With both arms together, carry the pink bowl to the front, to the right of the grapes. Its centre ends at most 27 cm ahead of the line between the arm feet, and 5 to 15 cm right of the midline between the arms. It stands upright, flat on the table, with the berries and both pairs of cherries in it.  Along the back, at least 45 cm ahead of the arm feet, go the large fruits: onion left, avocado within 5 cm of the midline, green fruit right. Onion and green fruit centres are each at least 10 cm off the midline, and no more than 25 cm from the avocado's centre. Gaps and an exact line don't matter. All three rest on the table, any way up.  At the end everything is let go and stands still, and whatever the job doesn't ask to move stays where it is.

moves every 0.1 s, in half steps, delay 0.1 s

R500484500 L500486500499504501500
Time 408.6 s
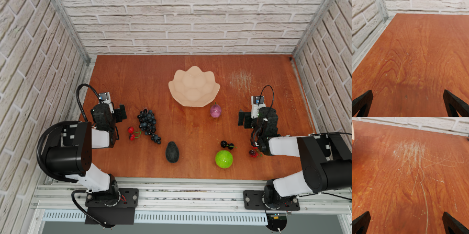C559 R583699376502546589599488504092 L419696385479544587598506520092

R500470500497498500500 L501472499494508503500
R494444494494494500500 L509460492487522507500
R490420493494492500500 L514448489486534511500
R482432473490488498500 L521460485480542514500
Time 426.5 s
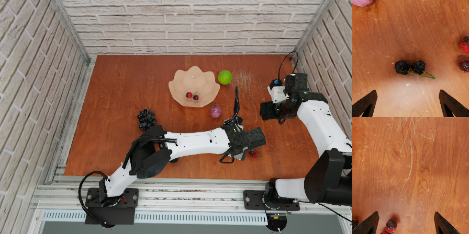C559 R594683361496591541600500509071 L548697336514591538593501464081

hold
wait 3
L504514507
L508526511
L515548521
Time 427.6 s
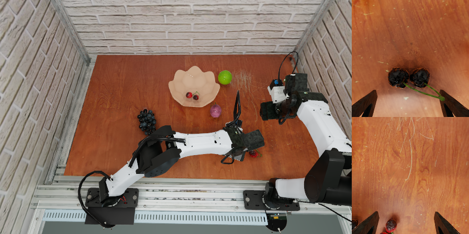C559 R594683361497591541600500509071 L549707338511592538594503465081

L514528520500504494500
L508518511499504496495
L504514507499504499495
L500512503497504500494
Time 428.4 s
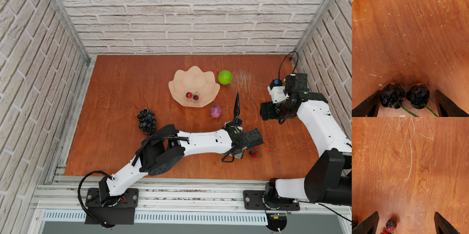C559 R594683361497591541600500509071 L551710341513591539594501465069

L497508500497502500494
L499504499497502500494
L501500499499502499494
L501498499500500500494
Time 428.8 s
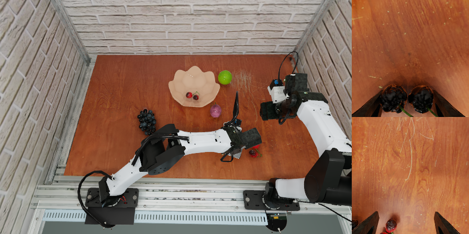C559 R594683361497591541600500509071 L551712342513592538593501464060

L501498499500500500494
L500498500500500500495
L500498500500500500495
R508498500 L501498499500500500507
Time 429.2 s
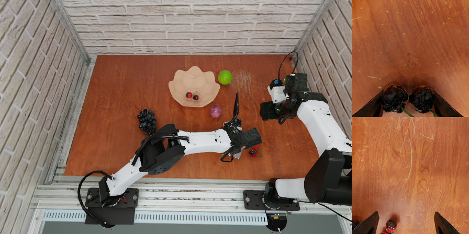C559 R594684361497591541600500509071 L551712342514592537593501463058

R514500500 L499500499
R528500500500506500500 L500498500
R538498499501510501500
R547498499501518501500
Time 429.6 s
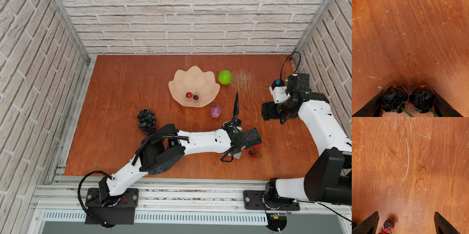C559 R597684360498592540600499507071 L551712342514592537593501463058

R548494501501520501500
R548496503501524501500
R549494505503528500500
R554488506504530499500
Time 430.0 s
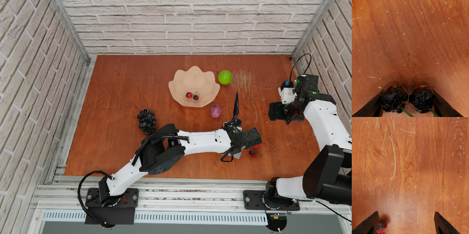C559 R604685359501592539600500496071 L551712342514592537593501463058

R555484508506532497500
R559484509506534497500 L499488499
R559484509506534497500 L500478500
R555484511506530497500 L500462500
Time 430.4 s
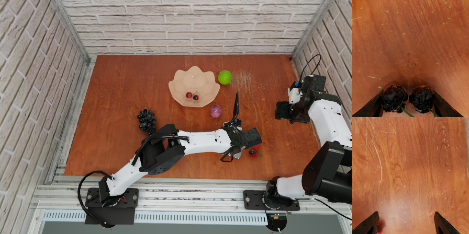C559 R611685359507592538598500481071 L551712342513592537593501463058

R548484509506524497500 L501450499
R539484509506518497500 L504444501
R531484509506514497500 L504448501
R525484509506510497500 L504448501
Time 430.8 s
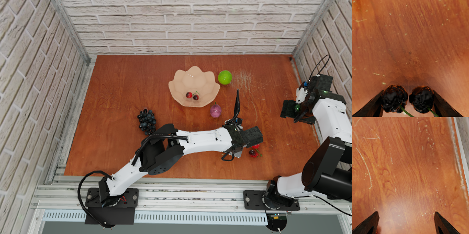C559 R616686358511592537596500471071 L551709341512592537593503463058

R521484510506508497500 L504448501
R520484509506506497500 L507446501503500494500
R520484509506506497500 L507446501503500494500
R520482509506504497500 L507442501503500492500
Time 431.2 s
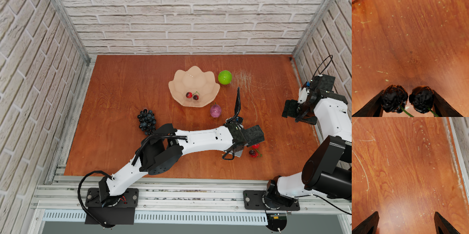C559 R618686358512592537595500468071 L550706341510593536593504463058

R518484510504504499500 L507446501503500492500
R515484510504502499500 L504450501503500492500
R511484509 L507450501503500492500
R508486506 L510450502504500490500
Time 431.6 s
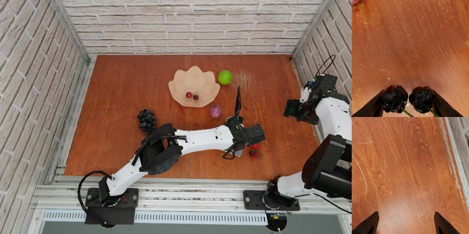C559 R619685359513592537594500467071 L550706341509593536593505463058

R507486507 L511450503504500490500
R507486507 L511452503504500490500
R506488506 L511452503504500490500
R504492501 L510458504504500490500
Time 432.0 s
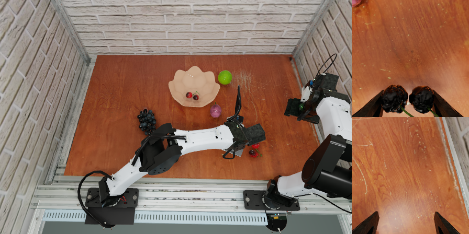C559 R620684359514592538594500466071 L550704341510593536593504463058

L507468501503500492500
L504486501
hold
L500510500
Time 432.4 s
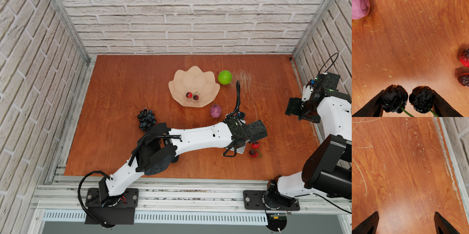C559 R621684360514591538594500466071 L551698342514592537593501463058

L500510500
L500508500
L500510500
L500510500
L497510500
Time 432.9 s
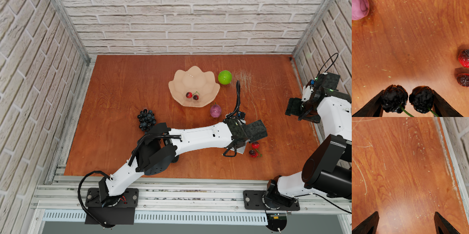C559 R621684359514591538594500466071 L552698342515592538593500463058

L497510500
L496510499
L496508499
L496508499
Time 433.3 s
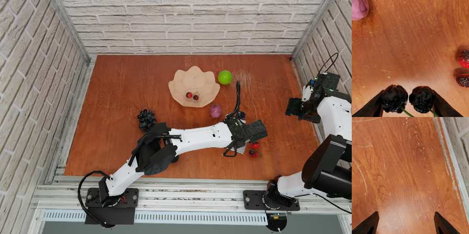C559 R621684359514591538594500466071 L552698342515591538593500463058

L497506500
L497506500
L499504499
L499504499
hold
L500504500
L491494514
L484484527
L473472546
L464458560499498501500
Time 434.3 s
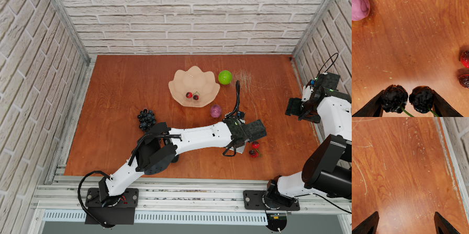C559 R621684359514591538594500466071 L551699343514592538593501463058

L458444566
L462428565
L468418562500502494500
L471412562502504490500
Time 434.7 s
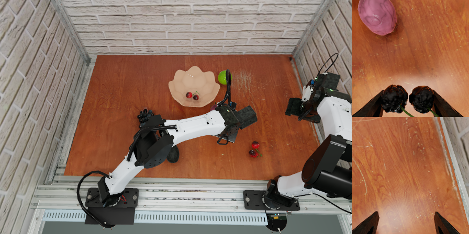C559 R621684359514591538594500466071 L543697354509593536594505466058

L467416563502504490500
L464424566500504492500
L464432569501504493500
L465438567501504493500
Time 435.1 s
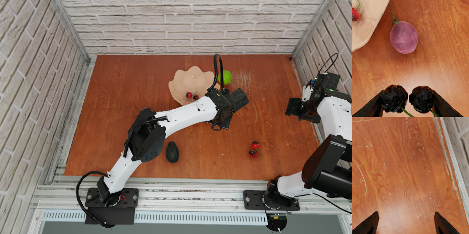C559 R621684359514591538594500466071 L537691365509593536594504467058

L464450566500504494500
L462456567500506494500
L464468569500506494500
L462482570500504494500
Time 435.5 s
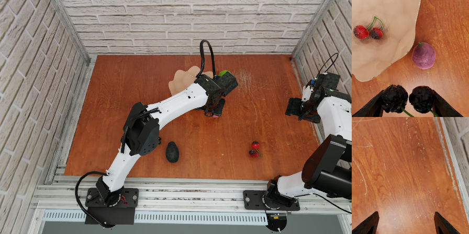C559 R621684359514591538594500466071 L530686377510593537595503467058

L467498569499504496500
L469510569499506496500
L478530566499506496500
L479546562499506496500
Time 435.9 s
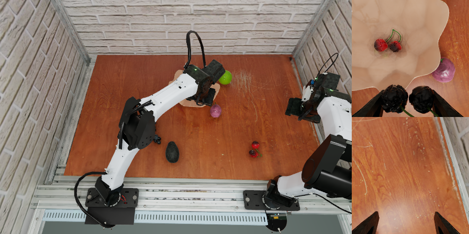C559 R621684359514591538594500466071 L522686387510593536595502468058

L488556556501506496500
L491566551501504496500
L495574541501504496500
L500578534500504494500
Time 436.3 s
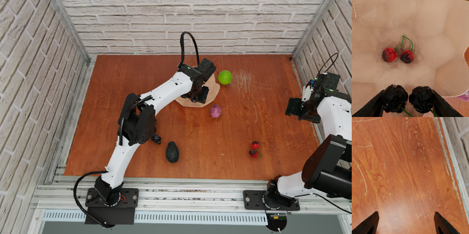C559 R621684359514591538594500466071 L517694395509593535595503468058

L504566524501504493500
L511550520503504492500
L514526517504502493500
L514512517504502493500
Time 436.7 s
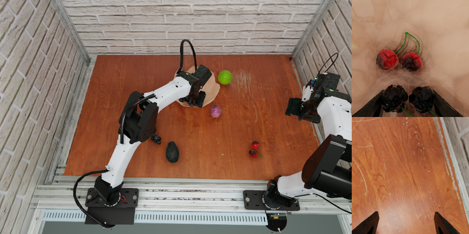C559 R621684359514591538594500466071 L516704397509594534594503467058

L511506514503502494516
L508506511501502496516
L507508507501502496510
L507508507
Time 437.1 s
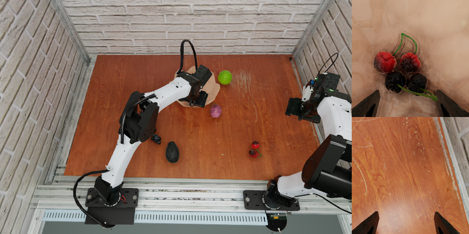C559 R621684359514591538594500466071 L517704398511593536594502467073

L506508506
L501508504
L499492499
L497476494
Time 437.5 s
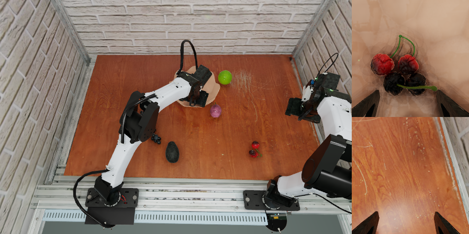C559 R621684359514591538594500466071 L518705399512592536594501466074

L503450486
L506424477500498500500
L519404468509492497500
L529394461518484496500
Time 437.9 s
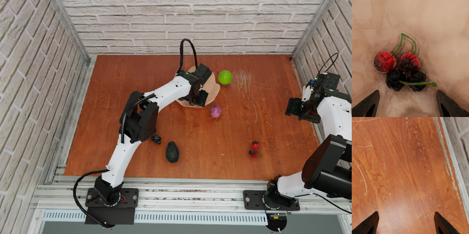C559 R621684359514591538594500466071 L517703398511593535594501466074

L542386448526478495500
L547382445533476493500
L543392444534470492500
L537408447535466493500
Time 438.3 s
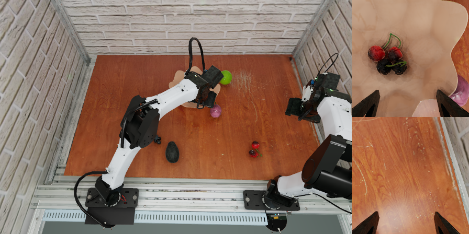C559 R621684359514591538594500466071 L525693390510590543596503471074

L536440451537464492505
L536462451538464491505
L532482458540462489500
L533486468541464488500
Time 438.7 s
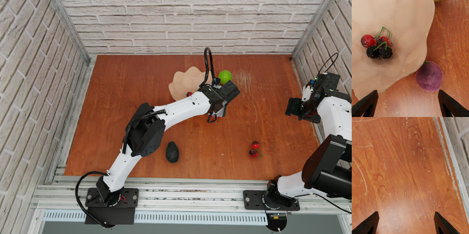C559 R621684359514591538594500466071 L533692380504583555598507482078

L523478486534470486500
L516492493531472489500
L510508493524476493500
L507520490523478497500
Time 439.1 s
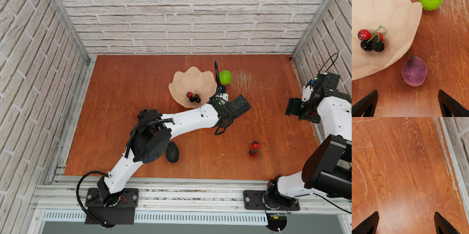C559 R621684359514591538594500466071 L539692375502575566600503493078

L507518487520480497500
L506506486517486497500
L506498489516488499500
L501496493513488499500
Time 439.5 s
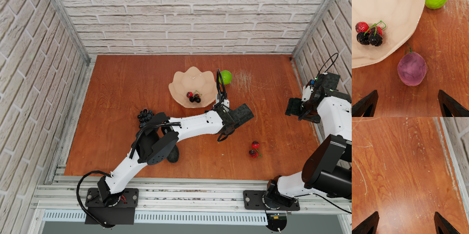C559 R621684359514591538594500466071 L540697373499571570600502499078

L501498493513490499500
L506498492511490500500
L509494489513492499500
L507494490513492499500
